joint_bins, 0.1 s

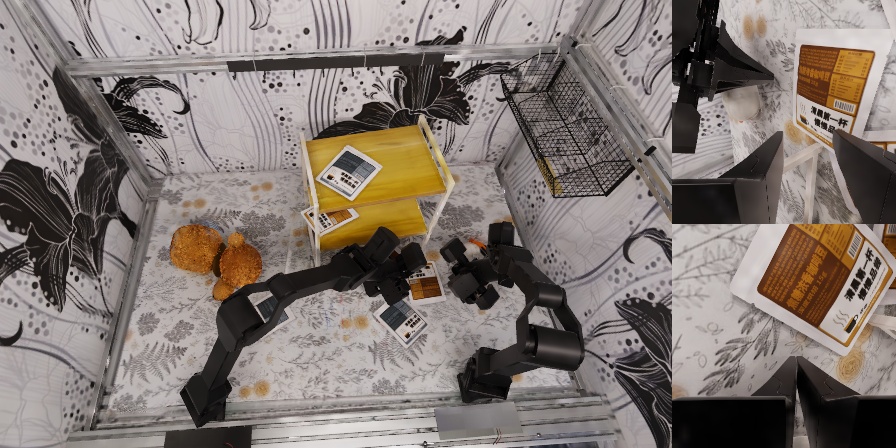R joints -15 86 41 -33 -23 -140, 273 -313 34, 28 32 -90, 73 53 42, 0. L joints -56 122 83 -2 17 106, 273 -190 80, 16 -76 -63, -11 62 -77, 31. Camera -117 23 971, 52 -3 -85, -6 -100 0

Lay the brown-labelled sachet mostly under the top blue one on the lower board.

128 128 128 128 128 128 0 128 130 126 131 131 130 92
